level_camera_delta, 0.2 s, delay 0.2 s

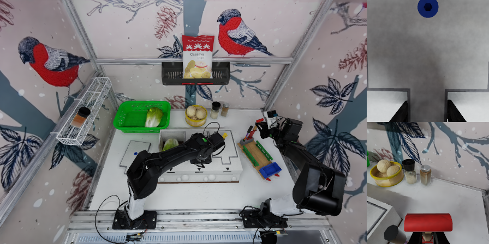R 425 668 550, -34 36 87, 93 -2 37, 14. L 80 743 370, -1 96 28, 100 0 2, 45. Camera 878, 0 76 65, 100 0 0

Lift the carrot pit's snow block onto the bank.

R498525499498499501486 L500500500500500500455
